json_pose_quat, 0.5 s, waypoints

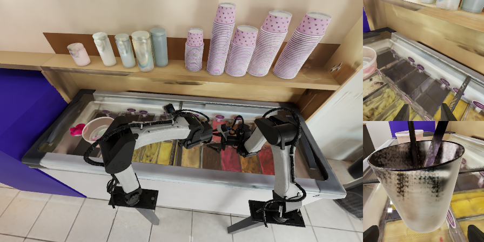R 337 -33 57, 11 98 -14, 99 -12 -8, 93. L 287 186 264, 77 60 -23, 63 -77 11, 33. Camera -161 77 783, 64 7 -76, 10 -100 0
{"right": {"position": [0.337, -0.033, 0.057], "rotation": [0.459, -0.581, -0.480, -0.470], "gripper": 0.093}, "left": {"position": [0.287, 0.186, 0.264], "rotation": [0.168, -0.725, -0.295, -0.599], "gripper": 0.033}}

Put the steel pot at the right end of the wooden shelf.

{"right": {"position": [0.342, 0.028, 0.047], "rotation": [0.478, -0.528, -0.523, -0.467], "gripper": 0.094}, "left": {"gripper": 0.035}}
